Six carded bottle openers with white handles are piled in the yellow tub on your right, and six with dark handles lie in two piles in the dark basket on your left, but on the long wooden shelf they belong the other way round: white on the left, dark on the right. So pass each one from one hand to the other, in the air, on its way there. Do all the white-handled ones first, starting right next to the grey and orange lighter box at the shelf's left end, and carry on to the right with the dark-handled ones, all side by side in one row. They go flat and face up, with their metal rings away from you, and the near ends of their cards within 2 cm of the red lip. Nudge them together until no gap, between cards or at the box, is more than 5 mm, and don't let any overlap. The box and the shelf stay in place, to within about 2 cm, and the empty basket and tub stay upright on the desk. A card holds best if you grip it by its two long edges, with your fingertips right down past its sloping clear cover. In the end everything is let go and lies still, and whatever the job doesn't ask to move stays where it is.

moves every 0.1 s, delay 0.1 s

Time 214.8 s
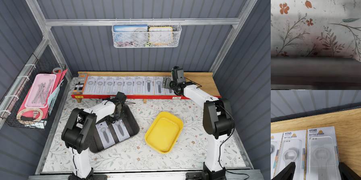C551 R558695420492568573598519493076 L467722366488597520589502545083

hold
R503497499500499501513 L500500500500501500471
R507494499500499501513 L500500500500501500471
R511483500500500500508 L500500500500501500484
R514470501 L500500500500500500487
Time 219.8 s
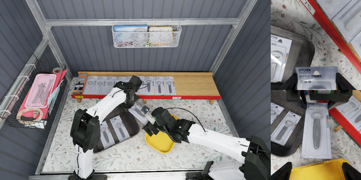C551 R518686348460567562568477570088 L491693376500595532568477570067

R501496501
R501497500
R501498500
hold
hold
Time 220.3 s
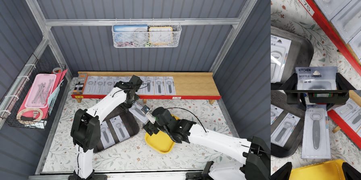C551 R518685349460566563568476569088 L491693377500595532567477570067

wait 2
R498504503
R495507507
R490512512
R487516514
R486516516
R487510516
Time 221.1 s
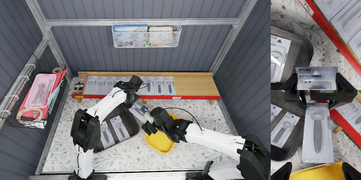C551 R516689351461567563568475569088 L491693377500595532567476570067

R487504515
R487501514501499503500
R487499513501499503500
R488499512501499503500
R488501512
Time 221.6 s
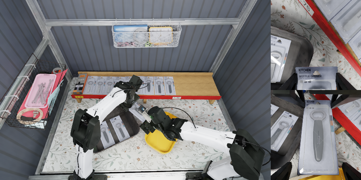C551 R514692354461567563568475569088 L491693377500595532567476570067

R488501512
R490500510
R491498508
R493497507
R493497507
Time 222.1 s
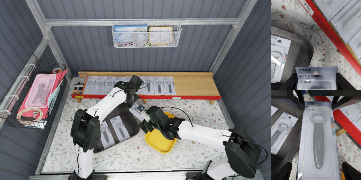C551 R513693355460567563568475569088 L491693377500595532567476570067

R493498506
R493498506
R495499505
R497500503
hold
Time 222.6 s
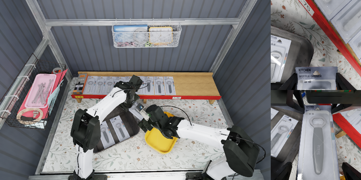C551 R511693357459566563568476569088 L491693377500595532567477570067

hold
hold
hold
hold
R500500500500500500466
R500500500500500500466
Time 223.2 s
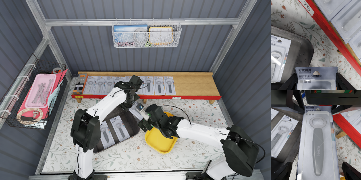C551 R511693357459566563568476569081 L491693377500595532567477570067

R500500500500500500481
R500500500500500500488
R500500500500500500488
R500500499500500500488
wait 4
L500499500501500500517
L500499500500500500517
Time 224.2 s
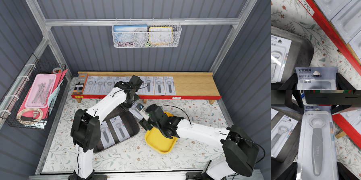C551 R511693357459566563568476569067 L491693377499595532568477570068

L499495500501500500513
L498492499
R503499502 L497487498
R507499505500502500490 L496483496
R517498512499504501490 L495482495
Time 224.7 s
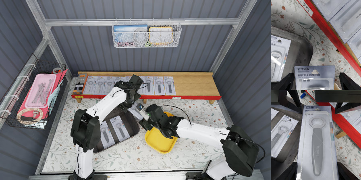C551 R511693357459566563568476569067 L491692377500595533568476570083

R528496519499507502490 L493484493
R536494523499509502490 L490488491499501501500
R539492523499510503490 L488488491
R537491519499509503490 L487487491
R538492518498510503490 L483489489500502501500
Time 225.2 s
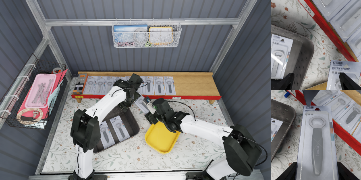C551 R522692367465566567576479561067 L490690376499595532568477570083

R539494518498511503490 L480494487499503502500
R539494519497512503490 L477498486498504502500
R539492520498513504490 L474501486498504503500
R538489521498514505490 L473501486498505502500
R537487523499514506490 L474501487499505502500
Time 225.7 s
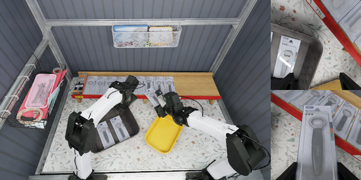C551 R538691376475567570586482548067 L485690372497596529570481569083

R537486524499515506490 L474501487499506502500
R537489524498515506490 L473503487499507503500
R537493523497515506490 L473504486499507503500
R537498523496514505490 L472505486499507503500
R537500522495514505490 L473505487499508503500
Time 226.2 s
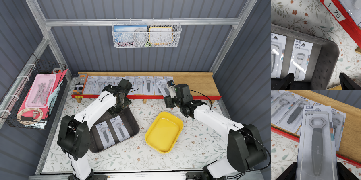C551 R554686386485565575595488530067 L476694367495596526574487565083

R537499522495514505490 L473505487499508503500
R536498523496514505490 L473507487499508503500
R537499523496514505490 L472507486499508503500
R535500521496513505490 L474507486499508503500
R534504520496512504490 L471508485498509503500
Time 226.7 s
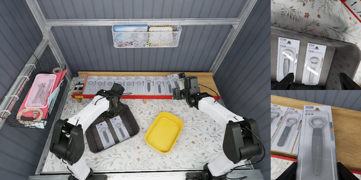C551 R569684397495566575599494512067 L466698362492597523579492560083

R534506520496511504490 L469510483498509504500
R528511518496509504490 L467511483498509504500
R522515516497508503490 L469510483498509504500
R512512508497505503490 L479504489500507502500
R503515504498504502490 L483503491500506502500
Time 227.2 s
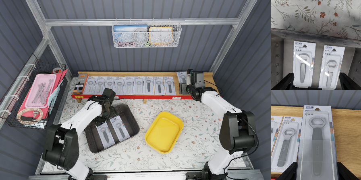C551 R581688405502569573600497499067 L455703356489598519584499554083

R499513504500503502490 L485503492501506501500
R498513504501503502490 L485504491500505501500
R497515503 L485503491500504501500
R497518500 L489501493500503501500
R496518499 L490501494
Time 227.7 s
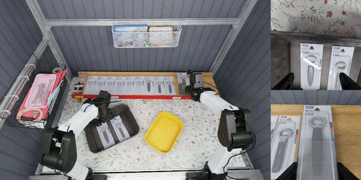C551 R581691406503569573600500497067 L450705354488598519586501550083

R496517498 L491501494
R495516498 L490501493
R495516498 L491501493
R495516498 L492500494501502500500
R497514498 L493500495
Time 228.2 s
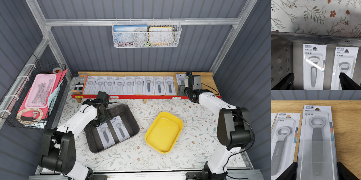C551 R580695406502569573600500497067 L448706353488598518587502550083

R498512498 L494500495
R499509498 L495499495
R499509497 L496499495
R499509497 L496499496
R499509496 L496499495
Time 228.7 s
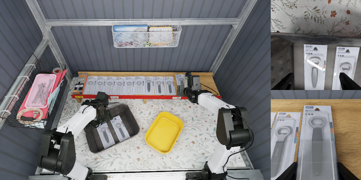C551 R580696407502568573600501497067 L448706353488597519587502549083

R499508497 L496499496
R500506498 L498499498
R500502500
hold
hold
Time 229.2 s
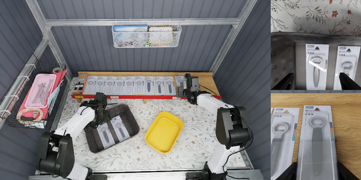C551 R579698406503569572600500496067 L447705352488597520588501548083

hold
hold
R500499500500500500514 L499504501
R500500500500500500509 L499507503
R501497502500500503507 L498516506499501500500
R502495504499501506500 L498523509499502500500
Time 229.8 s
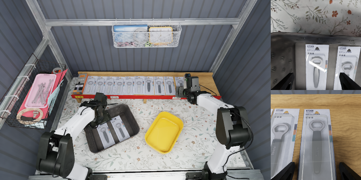C551 R579698406503569572600500495077 L447706352488597520588500548083

R503493511499500510500 L497532510499503501500
R504491518500500514500 L498536510499503501500
R507493523499500515500 L498532511
R507496524498500515500 L499527512
R504500521497499512500 L499523512
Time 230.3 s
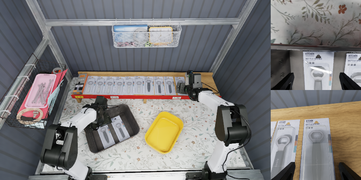C551 R581695412497567574599511494077 L445717354488598518589502546083

R501502517497498509500 L499521510
R496502508497498506500 L499518508
R493501504497499504500 L499516506
R492500500497499503500 L500511504
R491499500 L500508502
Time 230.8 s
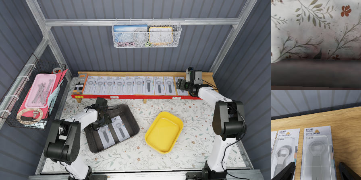C551 R581696418492567574598519494077 L445723356488597520589501546083

R488500500 L500506501
R487501499 L500506500
R491501499 L500506499
R493501499 L499506499
R492502499 L499506499
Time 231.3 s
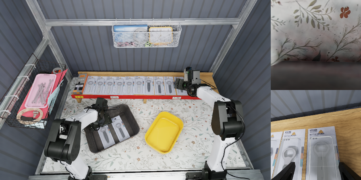C551 R577695419490567574598520495077 L445724357489597520589501545083

R491502499 L500503499
R491502499 L500501500
R494503499
R496503499
R497503498
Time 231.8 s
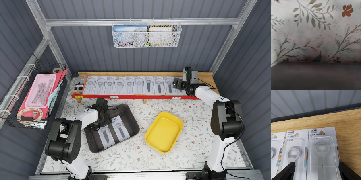C551 R575695419490566574598520495077 L445724357489597520589501545083

R498503498
R498503498
R498503498
R498503498
R498503498
R498503498
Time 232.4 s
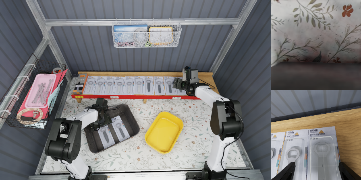C551 R575695419490567573598520494077 L445724357489597520589501545083

R499503498
R499503499
R499502499
R499502499
R499502499
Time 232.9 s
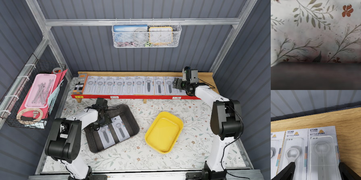C551 R575695419490568573598520494077 L445724357489597520589501545083

R499502499
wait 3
R504498499500500500513 L500501500500500500471
R508496499500500500513 L500501499500500500471
R511484500500500500507 L499501498499500500484
R514472502 L499501498499500500487
R512461501502499499500 L499501498499500500487
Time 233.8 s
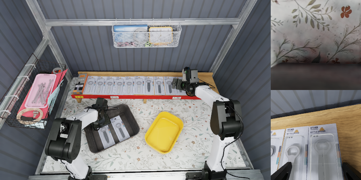C551 R574696418489570571598521495089 L445724357489597520589501545067

R513454501504499498500 L499501498499500500487
R508455493505497496500 L499495498
R502456485506495496500 L500488498
R493457475508493495500 L500473499
R487460468509492494500 L500458500
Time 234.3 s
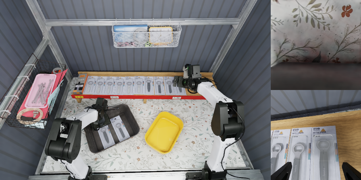C551 R574688416488572569598520497089 L445724357489598519589502545067

R486469472508492494500 L501456504
R483475473508491494500 L501450505505500499490
R485480472508491493500 L500451502504500499490
R484482468509490493500 L500450501503500500490
R481477468511489492500 L502452503504499499490
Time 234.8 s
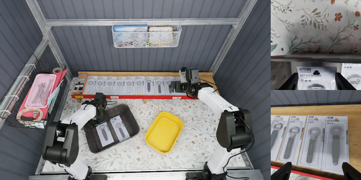C551 R565686403482572567598515510089 L445713357488598517589503545067

R480473471514488492500 L504456502505498498490
R481474473514489492500 L505460501505497498490
R481477473514489492500 L510464502505496497490
R482479473513488493500 L513465505506495497490
R482480473513488493500 L516467506506495496490
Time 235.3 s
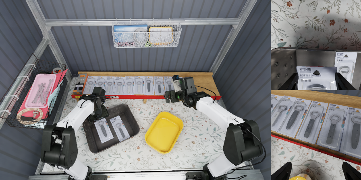C551 R554685388475571566596507528089 L445703358489598517588502547067

R482479473513488493500 L521470508506495496490
R481480472513489493500 L524473509506494496490
R481481472513489493500 L526476510506494495490
R481482472513489493500 L529481511506493495490
R482483472513490493500 L531483513506492494490
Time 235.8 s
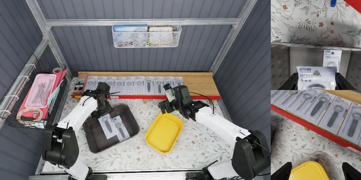C551 R542684373469570564589498546089 L452696361491598520586498551067

R482484473512490494500 L534483514506491494490
R482485473512491494500 L539484517507490493490
R483486474511491495500 L543485519508488492490
R483487473511492495500 L546487520508487492490
R484489476510493495500 L547487521509487492490
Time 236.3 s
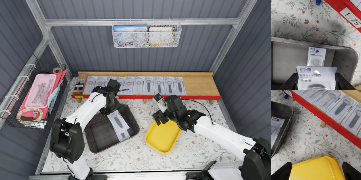C551 R531684359463569562578488561089 L465695366494597522582492557067

R486490479509495496500 L545486521509487492490
R489492483508497496500 L540485520509488492490
R496492489507499498500 L531485517509490494490
R498493494507500499500 L525485516508491495490
R499494498506501499500 L523485514507492496490
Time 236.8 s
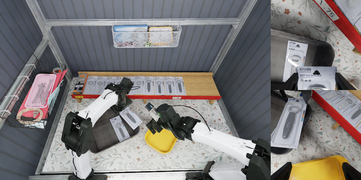C551 R522684349460569560570481569089 L480695371497597525574485565067

R497493499506501500500 L522485514507493496490
R497493501506501500500 L519485510506495497490
R498494503506501501500 L516486508506496497490
R499494505505502501500 L513486507506496497490
R498495507505502501500 L513486507505497498490
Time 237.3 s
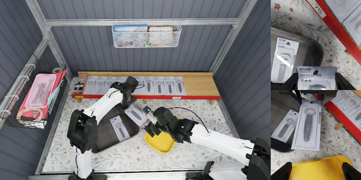C551 R519685347460569560568479571089 L486695374499596528570481569067

R498495508506502502500 L514486507505497498490
R497495510506501502500 L515485508505497498490
R497492510506501503500 L513486505505498498490
R498492510506502502500 L510486504505498498490
R499491509506502502500 L507486503505498498490
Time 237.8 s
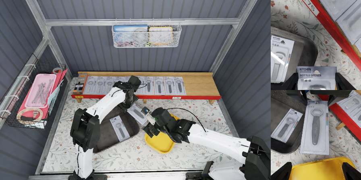C551 R518687347460570559567478571089 L489695376499596529569480570067

R500489508506502503500 L506486503505498499490
R500488508506502503500 L506487503504499499490
R500487508506502503500 L506487502504499499490
R501488508506502503500 L506487503504499499490
R501489507506501503500 L505488502504499499490
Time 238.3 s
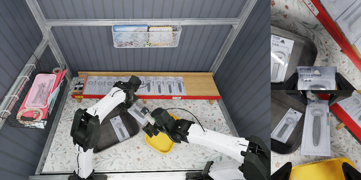C551 R518688347461570560567478570089 L489694376499596530568479570067

R501491505504501502500 L502491502503499499490
R502493503503500502500 L500494501
R502495502 L500494501
R502497501 L500494501
L500495500
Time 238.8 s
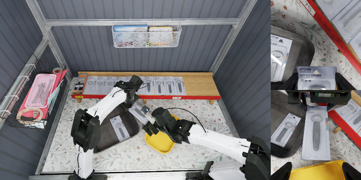C551 R517685349459566563568476569089 L491693376499595531567478570067

R501502499 L500496500
R501502499 L499497499
R501502500 L499497499
L499497499
L500497499
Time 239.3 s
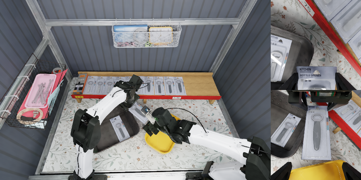C551 R517685348459565563568476569089 L491692377499595532567477570067

hold
hold
L500502499
hold
L500502500
hold
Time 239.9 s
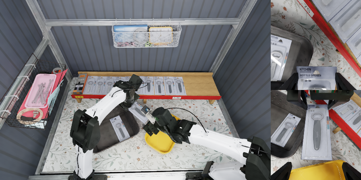C551 R517685349459566563568476569089 L491691377500594533567476570067

L500502500
hold
R498503503500501499500
R495506507
R491510512501502499500
R488512516502502499500
R488508517503503500500
R489502517504503501500
R489498517504502502500
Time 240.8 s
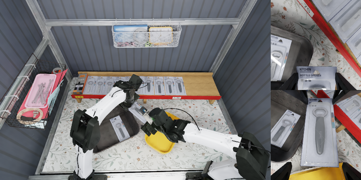C551 R515691351461568562568475570089 L491691377500594533567476570067

R489496517504502502500
R490495516504502502500
R490495514503501502500
R490496514503501502500
R490497514503501502500
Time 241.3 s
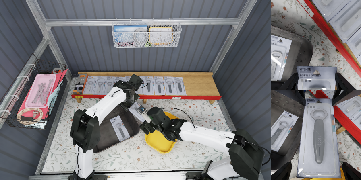C551 R514693354461567563568475568089 L491691377500594533567476570067

R490496511503501502500
R492495509
R492493508
R493493507
R493493507
